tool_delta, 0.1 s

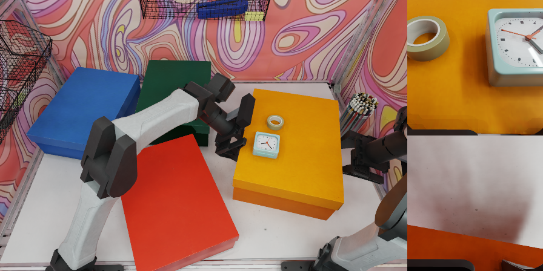R 367 617 388, -26 94 23, -24 17 -96, 71. L 107 645 437, 74 64 -21, -26 -2 -97, 70. Camera 768, 0 80 60, 100 -1 0

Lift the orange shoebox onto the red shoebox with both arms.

R468493481508485499501 L542512491498509509501
